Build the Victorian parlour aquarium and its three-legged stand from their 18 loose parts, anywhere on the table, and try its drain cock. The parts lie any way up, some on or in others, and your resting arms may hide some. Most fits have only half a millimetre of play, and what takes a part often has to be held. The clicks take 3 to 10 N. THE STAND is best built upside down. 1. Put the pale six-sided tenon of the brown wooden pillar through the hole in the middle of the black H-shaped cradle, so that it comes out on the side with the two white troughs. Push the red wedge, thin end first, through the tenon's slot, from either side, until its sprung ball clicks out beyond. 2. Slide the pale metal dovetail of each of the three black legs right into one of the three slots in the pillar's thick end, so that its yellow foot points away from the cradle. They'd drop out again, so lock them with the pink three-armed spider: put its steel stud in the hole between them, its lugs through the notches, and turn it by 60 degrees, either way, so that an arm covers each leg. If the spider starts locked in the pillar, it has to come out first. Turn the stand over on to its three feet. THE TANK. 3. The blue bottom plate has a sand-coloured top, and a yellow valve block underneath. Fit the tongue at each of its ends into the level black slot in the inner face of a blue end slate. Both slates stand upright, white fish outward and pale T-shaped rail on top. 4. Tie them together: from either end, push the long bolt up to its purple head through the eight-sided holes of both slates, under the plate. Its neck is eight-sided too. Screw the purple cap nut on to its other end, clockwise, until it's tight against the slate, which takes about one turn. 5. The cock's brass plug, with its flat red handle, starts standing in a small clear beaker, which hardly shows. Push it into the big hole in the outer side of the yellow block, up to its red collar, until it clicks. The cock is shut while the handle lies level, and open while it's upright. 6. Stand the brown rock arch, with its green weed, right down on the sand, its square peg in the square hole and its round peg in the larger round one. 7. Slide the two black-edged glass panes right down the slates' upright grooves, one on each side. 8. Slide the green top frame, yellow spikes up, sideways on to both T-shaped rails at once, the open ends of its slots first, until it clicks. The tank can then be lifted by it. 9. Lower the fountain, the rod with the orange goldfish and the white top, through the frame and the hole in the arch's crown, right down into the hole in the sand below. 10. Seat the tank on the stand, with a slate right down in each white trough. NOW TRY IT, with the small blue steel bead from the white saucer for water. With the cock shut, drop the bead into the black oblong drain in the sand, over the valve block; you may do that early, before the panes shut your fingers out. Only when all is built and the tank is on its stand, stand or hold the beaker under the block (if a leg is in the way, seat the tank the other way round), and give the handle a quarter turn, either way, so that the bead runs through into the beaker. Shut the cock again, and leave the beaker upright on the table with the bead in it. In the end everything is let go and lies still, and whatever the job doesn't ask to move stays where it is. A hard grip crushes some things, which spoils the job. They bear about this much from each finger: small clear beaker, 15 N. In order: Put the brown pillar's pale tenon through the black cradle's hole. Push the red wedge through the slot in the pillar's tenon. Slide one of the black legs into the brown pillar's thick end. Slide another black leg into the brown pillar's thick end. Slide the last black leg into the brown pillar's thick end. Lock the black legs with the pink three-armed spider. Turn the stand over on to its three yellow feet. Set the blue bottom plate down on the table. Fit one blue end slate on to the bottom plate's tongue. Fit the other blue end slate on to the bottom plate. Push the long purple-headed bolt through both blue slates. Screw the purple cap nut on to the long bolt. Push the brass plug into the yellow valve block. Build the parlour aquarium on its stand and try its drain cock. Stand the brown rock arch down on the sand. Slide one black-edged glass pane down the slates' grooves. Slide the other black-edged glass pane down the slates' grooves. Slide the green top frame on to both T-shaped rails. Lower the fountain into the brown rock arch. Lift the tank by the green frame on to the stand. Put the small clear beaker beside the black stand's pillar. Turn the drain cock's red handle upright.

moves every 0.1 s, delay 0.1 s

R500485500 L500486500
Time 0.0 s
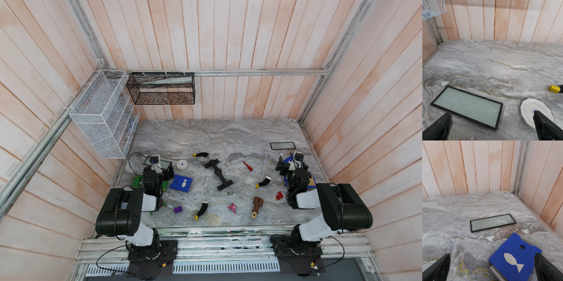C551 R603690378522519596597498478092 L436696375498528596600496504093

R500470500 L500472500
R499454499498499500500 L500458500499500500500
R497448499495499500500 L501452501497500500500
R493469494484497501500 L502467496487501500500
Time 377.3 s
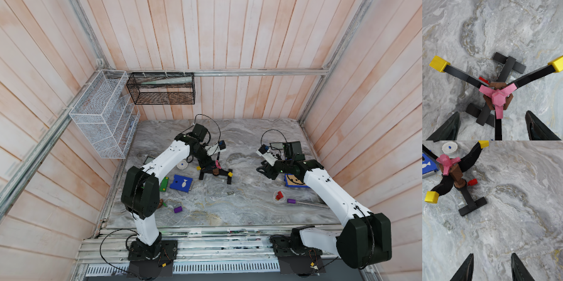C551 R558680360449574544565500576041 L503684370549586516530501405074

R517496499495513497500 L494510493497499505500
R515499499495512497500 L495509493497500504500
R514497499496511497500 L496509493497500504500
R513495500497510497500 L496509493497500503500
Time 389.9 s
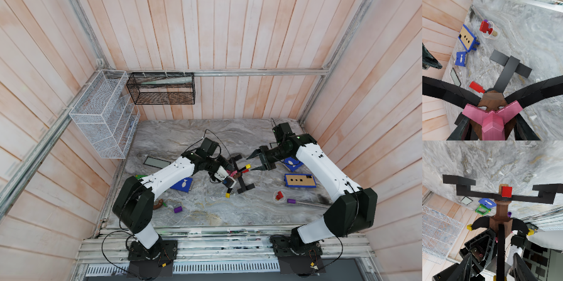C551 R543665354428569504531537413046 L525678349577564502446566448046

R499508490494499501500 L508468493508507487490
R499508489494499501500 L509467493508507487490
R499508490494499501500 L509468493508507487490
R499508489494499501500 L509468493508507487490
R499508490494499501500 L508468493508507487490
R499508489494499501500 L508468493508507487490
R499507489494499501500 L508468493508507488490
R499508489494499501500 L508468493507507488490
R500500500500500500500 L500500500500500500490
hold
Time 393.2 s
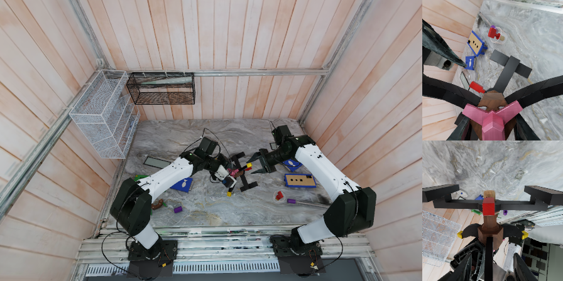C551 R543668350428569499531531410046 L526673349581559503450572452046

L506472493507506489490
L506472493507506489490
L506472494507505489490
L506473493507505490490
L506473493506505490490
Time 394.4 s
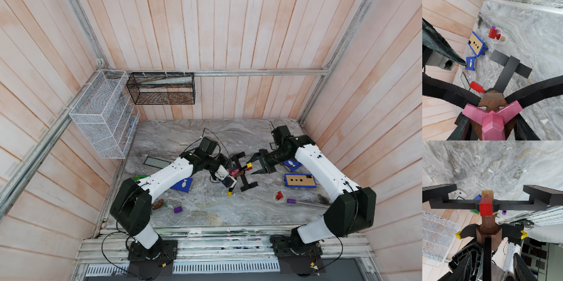C551 R542668350428570498531531410046 L526673349581559502449572452045

L501498501
L502497501
L502497501
L503493500502501497490
L503489499503502496490
L504486498504503494490
L505482497505504493490
L505482497505504493490
L505483497505504493490
L505483497505504493490
L505483497505504493490
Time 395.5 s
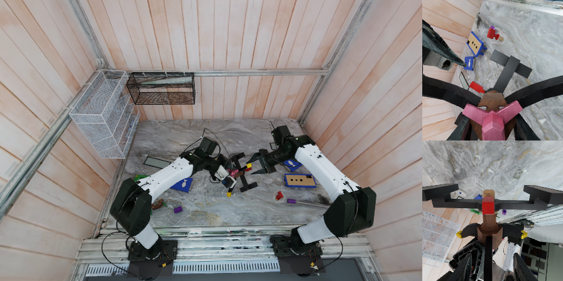C551 R542668350428570498532531410046 L526673349581559502449572452045

L505483496505504493490
L505483496505503493490
L504485496504503494490
L503487496503503495490
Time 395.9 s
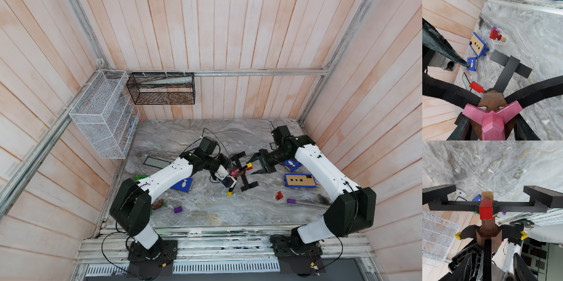C551 R542668350428570498532531410046 L527672349582557503451574454045

L503489497502503496490
L502490497502503496490
L502490497503502496490
L502490497502502496490
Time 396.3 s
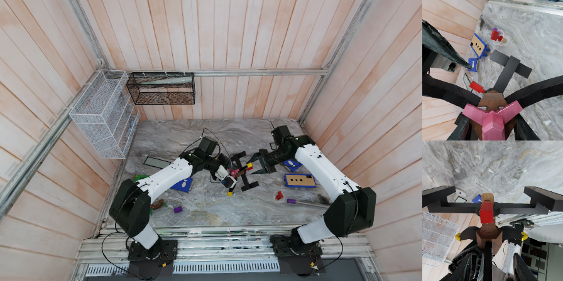C551 R542668350428570498532531410046 L527672348582557502451574454045

L502490498502502496490
L502490498502502496490
L502490498502502496490
L502490498503502496490
L502490498502502496490
L502491498502502497490
L501492498502502497490
L501492498502501497490
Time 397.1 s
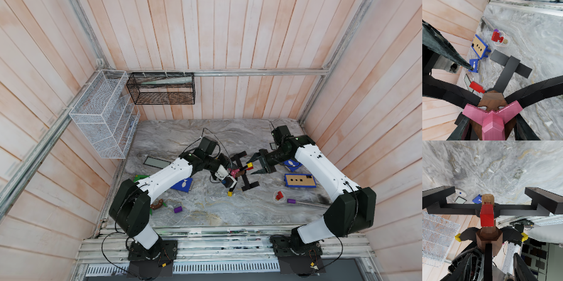C551 R542668350428570499532531410046 L527671348583556502451575455045

L501492498502501497490
L501492498502501498490
L501493498502501498490
L501493498502501498490
L501493498502501498490
L501493498502501498490
L501493498502501498490
L501494499
L501496499
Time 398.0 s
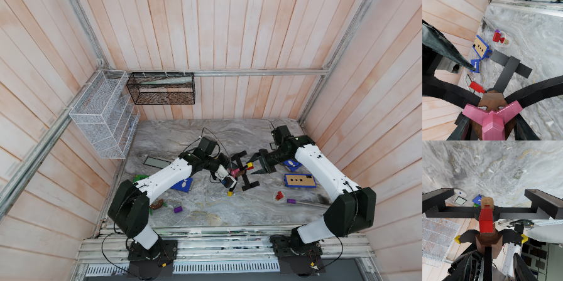C551 R542668350428570499532531410046 L527669348584555503452576456045

hold
hold
hold
hold
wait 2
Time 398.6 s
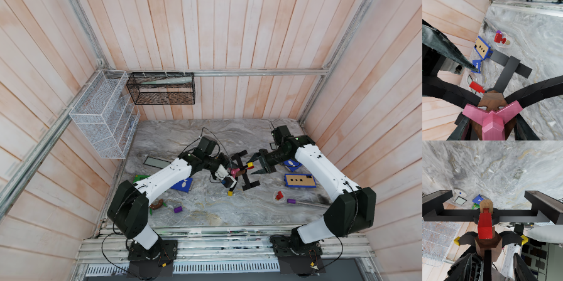C551 R542668350428570499532531410046 L527669348584554503452576456045

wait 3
R500499502501500500500
R500499505502500501500
R500499505
R500499504
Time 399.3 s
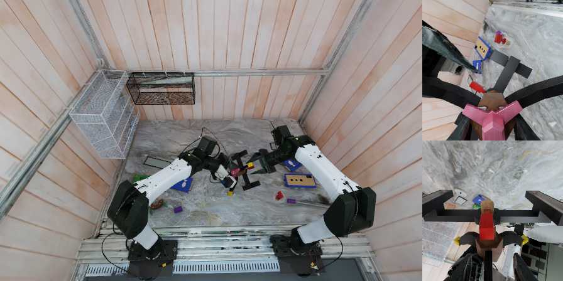C551 R542668350428569499532532411046 L527669348584554502452576457045

R500499503
R500500502
R500500502
R501500502
R501500502
R501500502
R500500502
R501500502
R501500502
R501500502
hold
R496504502
R490509502
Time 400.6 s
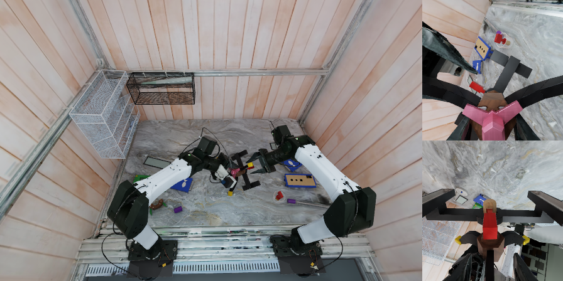C551 R542668351428569499532533411046 L527669348584554502452576457045

R487513502
R484514502499502499500
R486513505500503498500
R488512507500503498500
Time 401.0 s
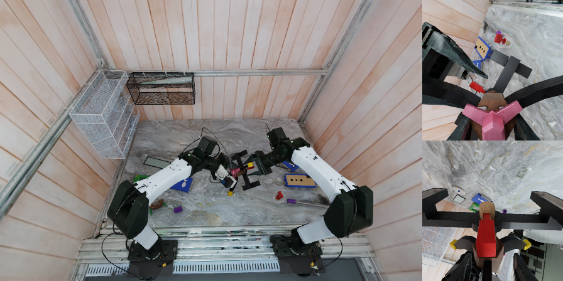C551 R537671349427568498533533411046 L527669348584554502452576457045

R492512508500504497500
R496510508500504497500
R497510506500504497500
R496510506500503497500
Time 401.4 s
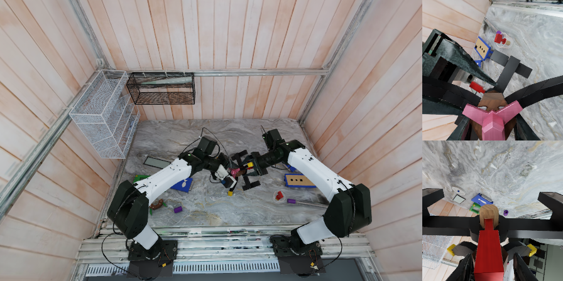C551 R535673350427568499532533411046 L527669348584554502452576457045

R495511505500503497500
R495511505500503497500
R496511505500503497500
R498509505500503497500
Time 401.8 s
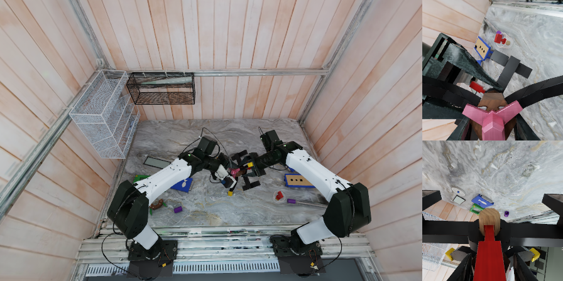C551 R533675350427568499532533411046 L527669348584554502452576457045

R500507505500503497500
R501506504500502497500
R501505504500502497500
R501506504500502497500
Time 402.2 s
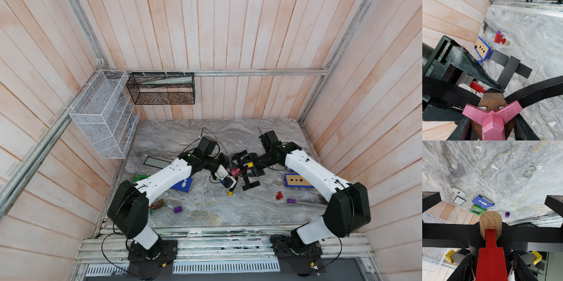C551 R532675350427568499532533411046 L527669348584554502452576457045

R501505504500502497500
R501505504500502497500
R501505504500502497500
R502505504500502497500
R501505504500502497500
R501504504500502497500
R501503503
R501502503
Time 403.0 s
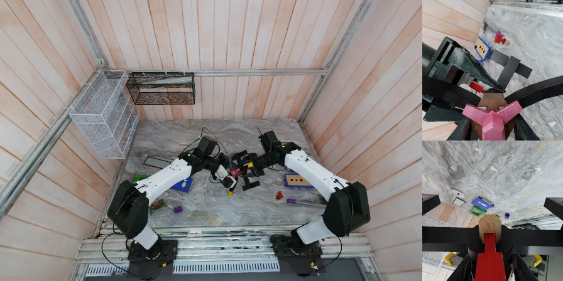C551 R532676350428569499532532411046 L527669348584554502452576457045

R501502503
R501502503
R501502503
R501502503
R501502503
R501501503
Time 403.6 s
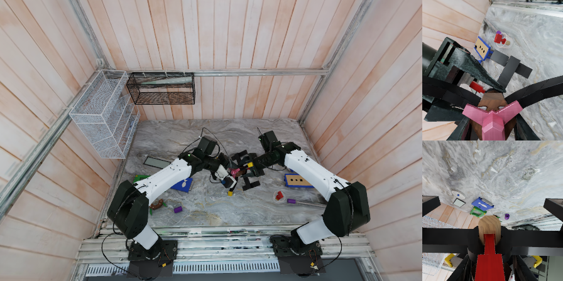C551 R532676351428570500531532411046 L527669348584554502452576457045

R500501502
hold
hold
hold
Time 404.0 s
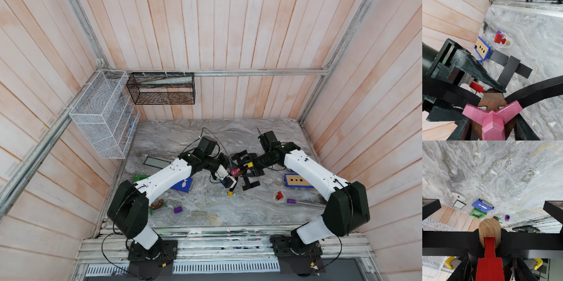C551 R532676351429570500531532410046 L527669348584554502452576457045

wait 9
R500499501500500500463
R500499500500500500463
R500499500500500500480
R499498500500500501486
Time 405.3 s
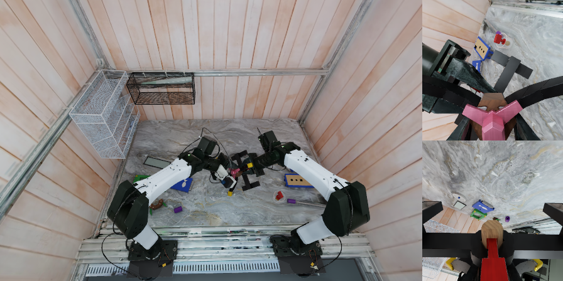C551 R533677351429571501531532411024 L527669348584554502452576456046

R499498500500500501486
R499498500499500501486
R499498500
R499498499
R499498500
R499498499
R499498500
R499498499
R499498499
R499498500
R499498500
R499498500
R499498500
R499498500
R499498500
R499498500 L501500501500500500514
R499498500
R499498499 L501500500500500500496
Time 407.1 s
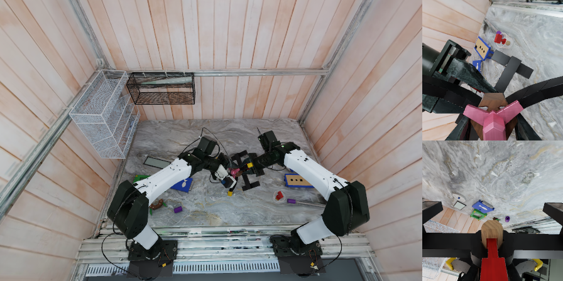C551 R533677351430571500531530410024 L528668348585553503453578458058

R499496499 L499503499498500501488
R499496499 L500502499499500500494
R499498498
R499497498
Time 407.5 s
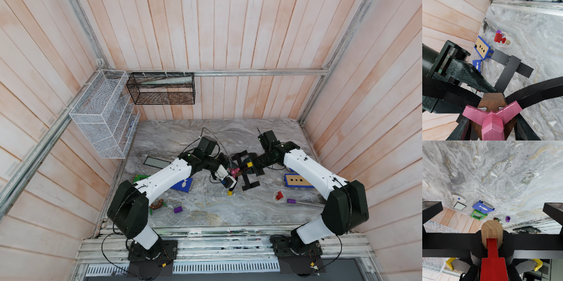C551 R533677352430571500530530410024 L527669348584554503452577457047

R499498498
R499496498 L499501499499501500522
R499495498 L497501499499501500522
R499493498 L491504498498500501533
R498490499502499502490 L484508497496499504522
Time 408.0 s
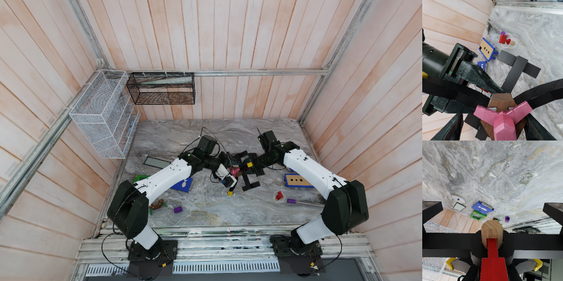C551 R533677351430572500530529409024 L529666348587550503455580461078

R498488500503499502490 L476506496495499505514
R497486501503499502490 L470508496493498507500
R497486501503499502490 L468510495492497508500
R497486500503499503490 L470512493491498509500
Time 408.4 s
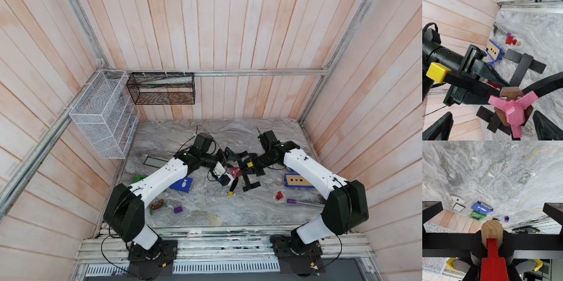C551 R533677351431572499530528409024 L525661349589546505458584465092

R497487500503499503490 L474515491490498510500
R497488500503499503490 L476518492489498510500
R497487501504498503490 L478517493489498510500
R497486501504498503490 L479515493490498509500
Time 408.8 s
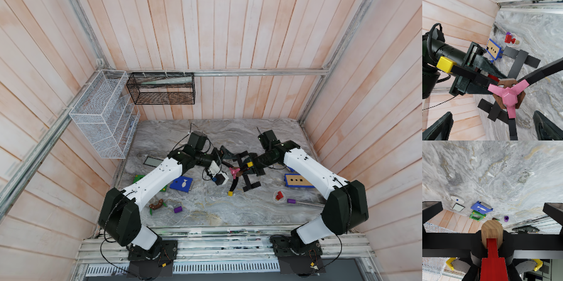C551 R533677351431572499530528409024 L521659349588547504458584465092

R497486501504498503490 L480514493490498509500
R497487501504498503490 L480514493490498509500
R497488501504498503490 L482514493490497509500
R497488501504498503490 L484516493490497509500
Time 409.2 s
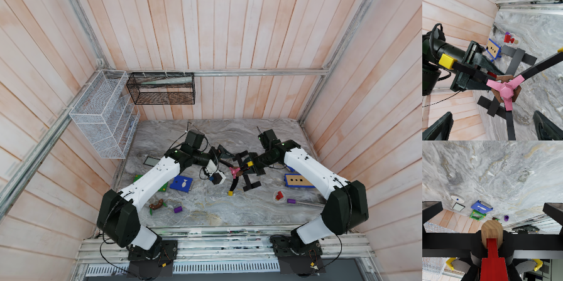C551 R533676351431572499530527409024 L519658349588547504457584466092

R496488502505498503490 L486518493489497508500
R496489502505498503490 L487519494489497508500
R497489502505498503490 L487520495489497508500
R497489502504499503490 L488520495489497509500
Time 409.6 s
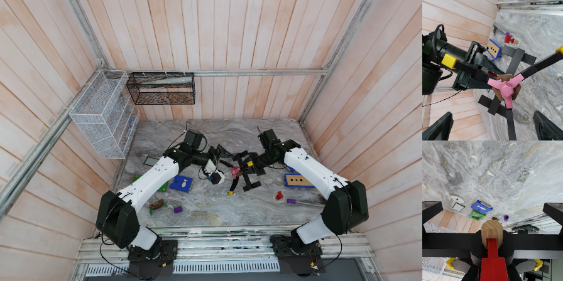C551 R533676351431572499531527409024 L518657348588547504457584466092

R496489502504498503490 L488520494489497509500
R496489502505498503490 L488520494490497509500
R497489502505498503490 L488520495490497509500
R497489501505499503490 L488520495490497509500
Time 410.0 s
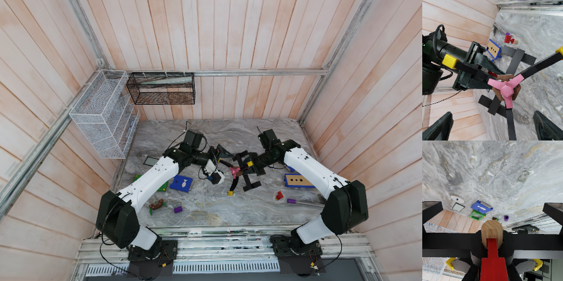C551 R533676351431572499531527409024 L518657348588547504457584466092

R497489501505498503490 L488520495490497509500
R497489501505498503490 L488520495489497509500
R496489501505498503490 L488520495490497509500
R496489501505498504490 L489520495490497508500
R496489501505498504490 L490520495490497508500
R497489501505498504490 L490520495490497508500
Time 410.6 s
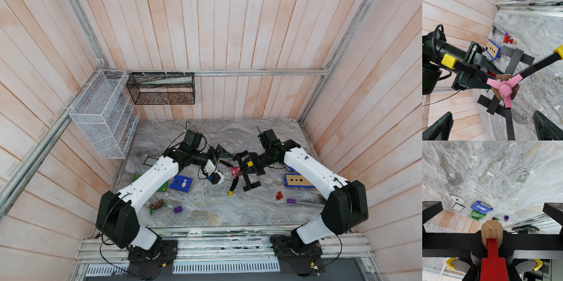C551 R533676351431572499531527409024 L518657348588547503457583465092

R497489501505498503490 L490520495490497508500
R497489501505498504490 L490520495490497508500
R497489501504499504490 L490520495490497508500
R497489501504498504490 L491518496491497507500
R497489501505498503490 L492516497493498506500
R497489501505498503490 L494514497494498505500
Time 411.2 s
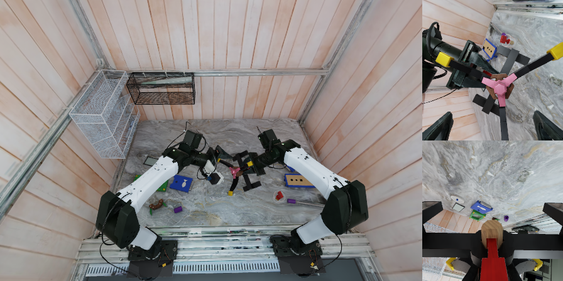C551 R533676351431572499531527409024 L516659348587550503455581461092

R497489501505498504490 L495512497495499505500
R497489501505498504490 L496512497495499504500
R497489501504498504490 L496511497495499504500
R497489501505498503490 L497511498496499504500
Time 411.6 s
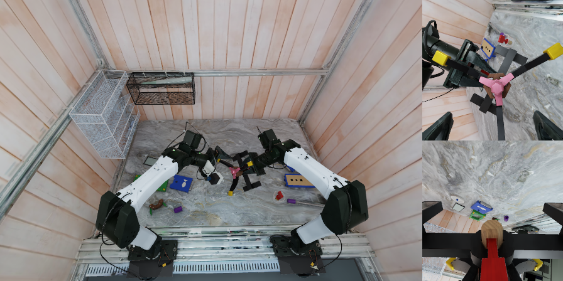C551 R533676351431572499531527409024 L516659347586550502454580461092

R497489501505498504490 L497511498496499504500
R497489501505499504490 L497510498496499504500
R497489501505498504490 L497510498496499504500
R497489501504498504490 L497510498496499504500
R497489501504498503490 L497510498496499503500
R497489501505498503490 L497510498496499503500
R497489501505498504490 L498509498496499503500
R497489501505499504490 L498509498496499503500
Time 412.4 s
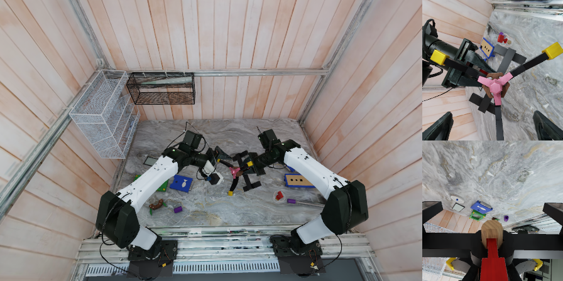C551 R533676351431573499531527409024 L516660347586551503454579460092

R497489501505499504490 L498509498496499503500
R497489501505498504490 L498508498497500503500
R497489501505498503490 L498508498497500502500
R497489501505498503490 L499507499497500502500
R497489501505498504490 L499506499
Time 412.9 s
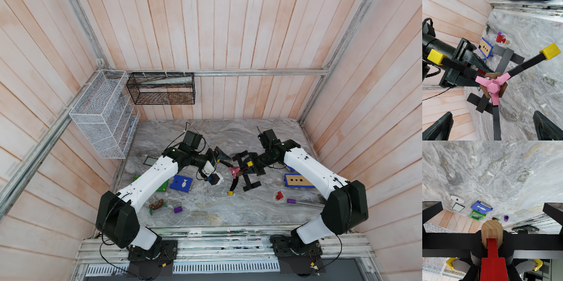C551 R533676351431572499531527409024 L515660347585552502453578459092

R497489501505499504490 L499506499
R497489501505498504490 L499506499
R497489501505498504490 L499505500
R494489506510496504490 L499505500
R492490511516493505490 L499505500
R490491515521491506490 L500505500
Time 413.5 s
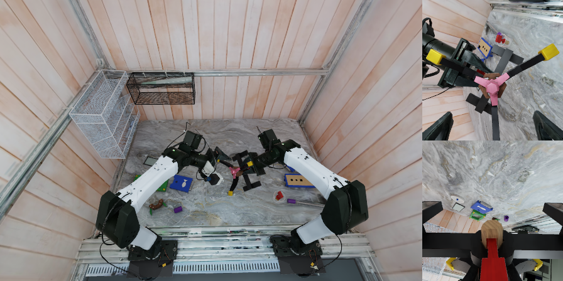C551 R533675352431572500532530410024 L515660347585552502453578458092

R489493518524489506490 L500505500
R488495518525488505490 L500504500
R488496518525488505490 L499503500
R488496519526488505490 L499503500
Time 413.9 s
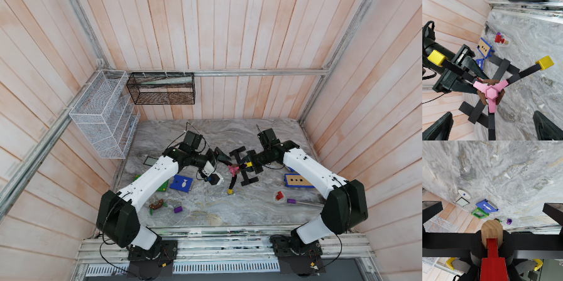C551 R531676356428570506538546420024 L515661347585553501453577458092

R488496519526489505490 L500503500
R488495520527489505490 L500502500
R488493520528489505490 L500502500
R488492521529489504490 L500502500
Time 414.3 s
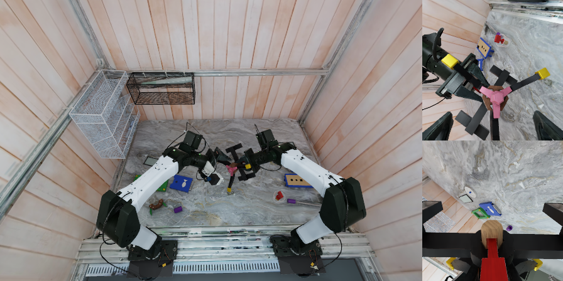C551 R529678360426567511544559432024 L515661347585553501453577458092

R487491522529489504490 L500502500
R487491522529489504490 L500502500
R487490522530489504490
R488490522530490504490
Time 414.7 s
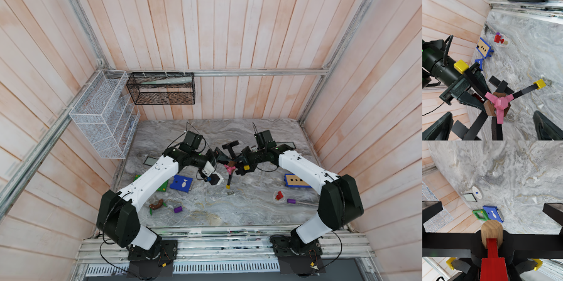C551 R526679365425564516549571449024 L515661347585553501452577457092

R487488522531490504490
R487487523531490504490
R487486523532490504490
R487485523532490504490
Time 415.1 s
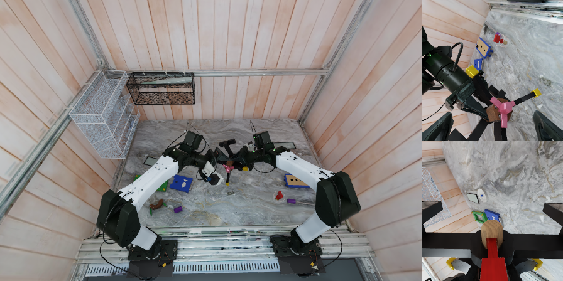C551 R524681369423560522552579467024 L515662347585553501452577457092

R487485523532491504490
R487484523533491504490 L494501501497495501500
R487483523533491503490 L489503502494491502500
R487481523534492503490 L482505504489485503494
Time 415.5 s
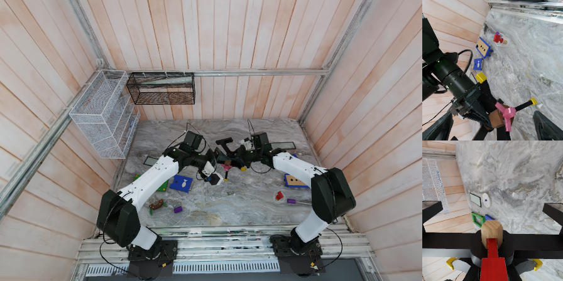C551 R522683374421555526554583487024 L514662348584554502453576455092

R487480524534492503490 L476506503485481503494
R488479524534493504490 L473506501483478503493
R488479524535493504490 L472506500483477503500
R488479523535493503490 L473507500482476502494
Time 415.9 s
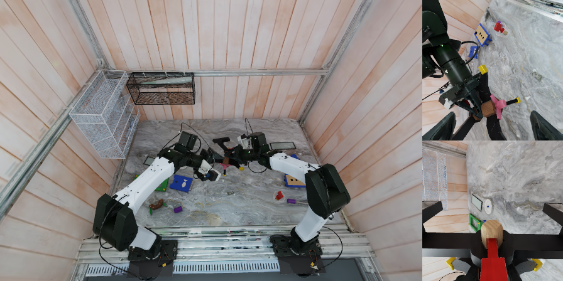C551 R519685379419550531554584507024 L507663350581558511460567438083

R488477523535493503490 L473508501482475502495
R488476523536494503490 L473509501482475501493
R488474523536494503490 L473509502482475501495
R488473523536495503490 L472509502483474501494
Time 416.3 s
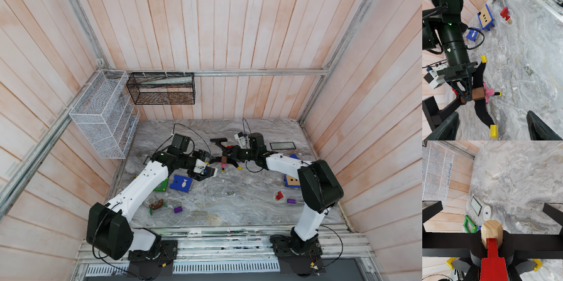C551 R517687384418545535554579527024 L500665351576562520476556421075

R488472523536495503490 L473508502483474500500
R489471523537495503490 L473509501484474500494
R489471524537496503490 L473509501484474499500
R490472525537497503490 L472509501484474499494
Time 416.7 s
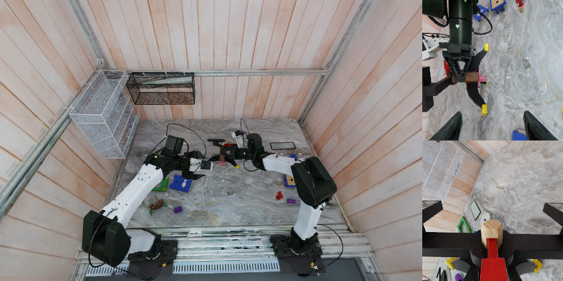C551 R514687388415537538552571547024 L492667352569566529496543410068

R490474525537498502490 L472509502485474498500
R491474526537499501490 L472509502486473498493
R492474526536499501490 L473509501486473497495
R493475526536500501490 L473509501486473497494
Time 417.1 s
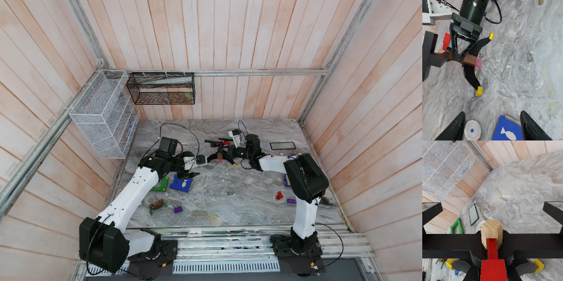C551 R511688392413528541549559564023 L484669353562570536520530407060

R494474526535500501490 L473508502487473497500
R494473525535501501490 L473509502487473497494
R494471525536501502490 L473509502488473496495
R494471524536502502490 L472509502489472496493
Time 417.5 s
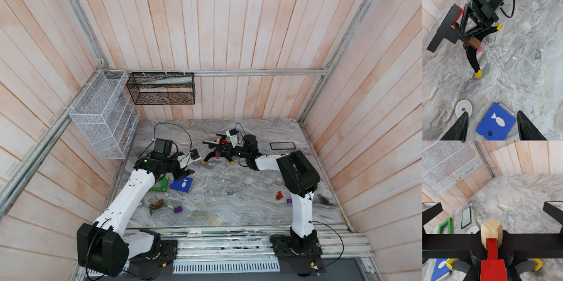C551 R508690398412522543548543577023 L476671355554573542544518412052

R494469524536502502490 L472509502489472496500
R497466519530503503490 L481506501492480497500
R497464517529503503490 L482506501493481497500
R497463516528503504490 L483506500494482497500
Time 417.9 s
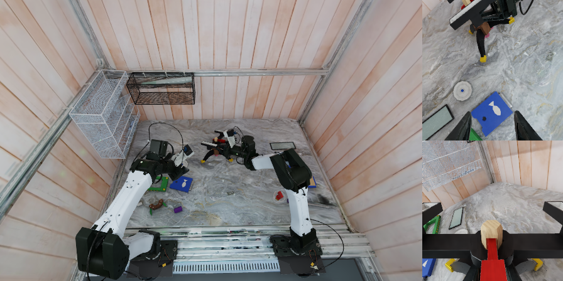C551 R507692401412517545548529583023 L471672356547576545561510421048

R496462517529503504490 L482506500495482497500
R497461515526503505490 L486505499497486498500
R498459513525503505490 L489503499497488498492
R498457512524503506490 L489503500498489498492
